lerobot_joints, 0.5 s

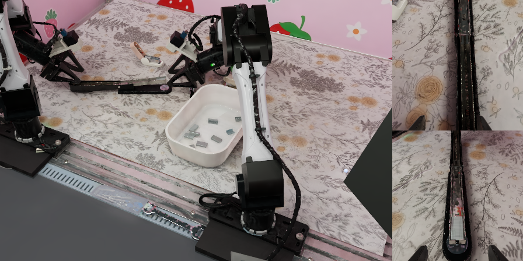R joints 33 142 106 -42 -61 -76, 338 82 48, -38 80 -47, 90 43 0, 58. L joints 39 95 41 -49 47 111, 229 333 50, 35 -66 -66, -90 -43 -6, 49. Camera -535 -444 795, 65 34 -69, 45 -89 -2
{"right_j1.pos": 32.6, "right_j2.pos": 142.0, "right_j3.pos": 105.7, "right_j4.pos": -41.9, "right_j5.pos": -61.1, "right_j6.pos": -76.3, "right_grip.pos": 60, "left_j1.pos": 38.7, "left_j2.pos": 95.2, "left_j3.pos": 41.3, "left_j4.pos": -48.5, "left_j5.pos": 46.9, "left_j6.pos": 110.9, "left_grip.pos": 52}

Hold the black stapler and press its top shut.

{"right_j1.pos": 32.6, "right_j2.pos": 142.2, "right_j3.pos": 105.7, "right_j4.pos": -42.1, "right_j5.pos": -61.4, "right_j6.pos": -76.5, "right_grip.pos": 60, "left_j1.pos": 39.9, "left_j2.pos": 97.8, "left_j3.pos": 39.8, "left_j4.pos": -51.6, "left_j5.pos": 51.5, "left_j6.pos": 115.1, "left_grip.pos": 53}
